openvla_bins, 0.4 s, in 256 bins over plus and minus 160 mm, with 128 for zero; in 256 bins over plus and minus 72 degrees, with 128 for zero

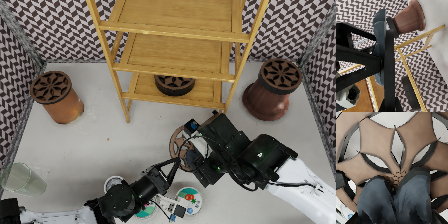R 96 132 658, -27 21 94, 74 -57 34, 73. L 21 135 659, 74 -57 36, -28 21 93, 9. Camera 830, -1 -51 -86

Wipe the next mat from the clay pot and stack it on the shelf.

101 95 128 128 128 128 87 130 130 129 128 128 128 0
